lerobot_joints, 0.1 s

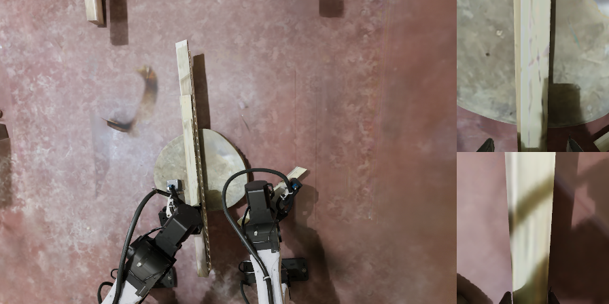R joints 3 80 43 -45 10 55, 244 -235 48, 15 -15 -98, -80 -60 -3, 24. L joints -45 95 81 -64 -7 -42, 260 -12 154, 25 -7 -97, -4 -100 6, 51. Camera 422 -251 903, -3 15 -99, -13 -98 -14
{"right_j1.pos": 2.9, "right_j2.pos": 80.4, "right_j3.pos": 43.3, "right_j4.pos": -44.8, "right_j5.pos": 9.6, "right_j6.pos": 55.2, "right_grip.pos": 26, "left_j1.pos": -44.9, "left_j2.pos": 95.0, "left_j3.pos": 81.3, "left_j4.pos": -63.8, "left_j5.pos": -7.1, "left_j6.pos": -42.5, "left_grip.pos": 55}

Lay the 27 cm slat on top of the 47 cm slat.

{"right_j1.pos": 5.8, "right_j2.pos": 69.5, "right_j3.pos": 54.6, "right_j4.pos": -59.9, "right_j5.pos": 9.6, "right_j6.pos": 55.7, "right_grip.pos": 9, "left_j1.pos": -33.1, "left_j2.pos": 80.8, "left_j3.pos": 71.4, "left_j4.pos": -61.6, "left_j5.pos": -5.1, "left_j6.pos": -30.9, "left_grip.pos": 56}
